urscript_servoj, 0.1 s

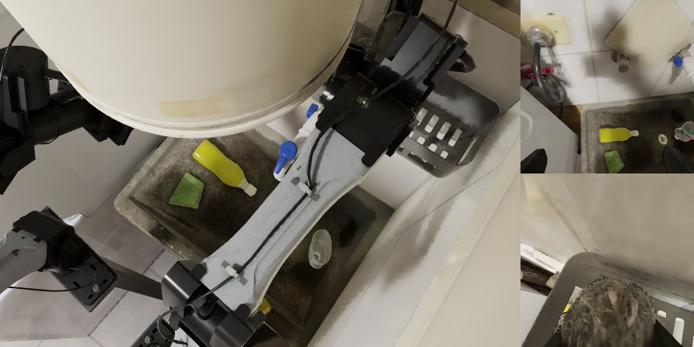R joints 0 113 125 -59 -25 -14, 507 -82 569, 62 43 -66, 46 -88 -14, 57. L joints 18 45 42 -33 16 11, 274 195 483, 83 -2 -55, -2 -100 -1, 92. Camera 143 -201 1124, 24 21 -95, 66 -75 0
servoj([0.0023, 1.9808, 2.1851, -1.0246, -0.4436, -0.2368]) # right
rq_move(98) # right
servoj([0.3141, 0.7826, 0.7395, -0.5689, 0.2780, 0.1969]) # left
rq_move(0) # left

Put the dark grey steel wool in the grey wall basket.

servoj([0.0121, 1.9601, 2.1035, -0.9786, -0.4398, -0.2128]) # right
rq_move(109) # right
